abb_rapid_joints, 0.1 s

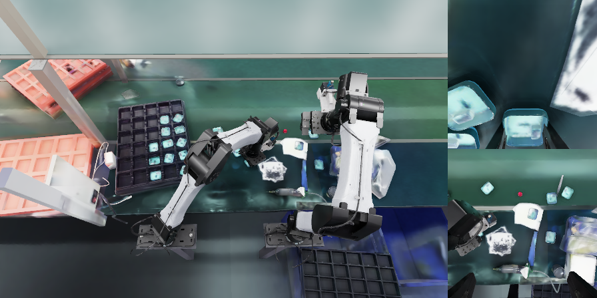R joints -12 78 96 -84 -6 -11, 277 -273 305, 44 1 -90, 0 -100 -1, 95. L joints -47 133 104 -62 0 11, 298 -89 13, -1 3 -100, -85 -53 -1, 37. Camera -150 35 929, 49 -2 -87, -1 -100 1
T_ROB_R: MoveAbsJ [-12.5,77.6,96.4,-83.5,-5.5,-11.1], vmax, fine, tool0;
T_ROB_R: g_MoveTo 94.5;
T_ROB_L: MoveAbsJ [-47.2,132.8,103.7,-62.5,-0.4,10.6], vmax, fine, tool0;
T_ROB_L: g_MoveTo 37.1;

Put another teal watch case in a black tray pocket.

T_ROB_R: g_MoveTo 94.6;
T_ROB_L: MoveAbsJ [-47.1,130.4,109.3,-70.2,-0.1,10.5], vmax, fine, tool0;
T_ROB_L: g_MoveTo 0.0;
